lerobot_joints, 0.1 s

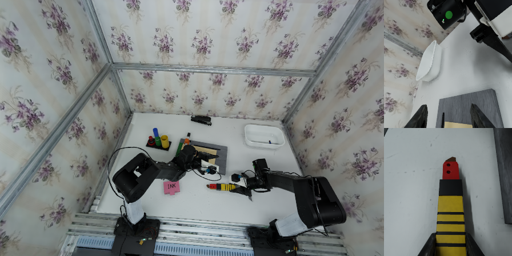R joints 9 91 32 -19 -49 -75, 213 -138 32, 1 77 -64, 100 0 2, 30. L joints -38 103 42 41 33 60, 301 -45 133, 28 -92 -27, -68 1 -73, 50. Camera -127 58 889, 65 4 -76, 7 -100 1
{"right_j1.pos": 9.1, "right_j2.pos": 90.9, "right_j3.pos": 31.9, "right_j4.pos": -19.3, "right_j5.pos": -49.5, "right_j6.pos": -75.3, "right_grip.pos": 32, "left_j1.pos": -38.0, "left_j2.pos": 102.5, "left_j3.pos": 42.2, "left_j4.pos": 41.4, "left_j5.pos": 33.5, "left_j6.pos": 60.2, "left_grip.pos": 53}

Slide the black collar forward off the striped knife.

{"right_j1.pos": 8.9, "right_j2.pos": 91.1, "right_j3.pos": 31.9, "right_j4.pos": -19.7, "right_j5.pos": -50.6, "right_j6.pos": -75.2, "right_grip.pos": 25, "left_j1.pos": -40.4, "left_j2.pos": 99.0, "left_j3.pos": 42.4, "left_j4.pos": 28.3, "left_j5.pos": 31.9, "left_j6.pos": 51.8, "left_grip.pos": 53}
